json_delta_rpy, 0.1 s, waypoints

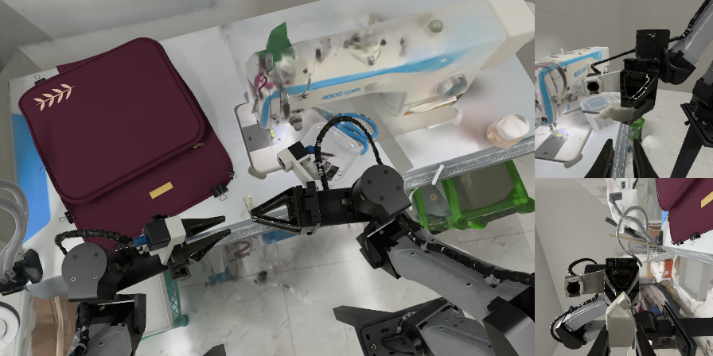R 262 -24 193, 18 98 -1, -2 -1 -100, 23. L 262 39 194, 12 -99 -1, -99 -12 2, 19. Camera 143 -10 751, 30 -7 -95, -29 -96 -1

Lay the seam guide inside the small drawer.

{"right": {"position": {"x": 1.1, "y": 0.2, "z": -1.1}, "rotation": {"roll": -0.3, "pitch": -0.2, "yaw": -0.7}, "grip": 0.10}, "left": {"position": {"x": 0.4, "y": -0.5, "z": 0.2}, "rotation": {"roll": 0.3, "pitch": 0.3, "yaw": 0.6}}}
